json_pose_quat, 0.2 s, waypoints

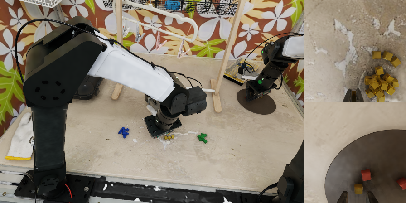R 417 -339 25, 10 6 -99, 52 -85 0, 23. L 210 36 25, 29 14 -95, 50 -86 2, 7. Camera -162 38 539, 70 4 -71, 9 -100 3
{"right": {"position": [0.417, -0.339, 0.025], "rotation": [0.017, -0.961, -0.271, -0.059], "gripper": 0.023}, "left": {"position": [0.210, 0.036, 0.025], "rotation": [0.031, -0.952, -0.259, -0.163], "gripper": 0.007}}

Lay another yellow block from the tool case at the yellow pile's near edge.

{"right": {"position": [0.418, -0.339, 0.021], "rotation": [0.016, -0.960, -0.274, -0.062], "gripper": 0.024}, "left": {"position": [0.209, 0.036, 0.018], "rotation": [0.029, -0.952, -0.259, -0.161], "gripper": 0.002}}
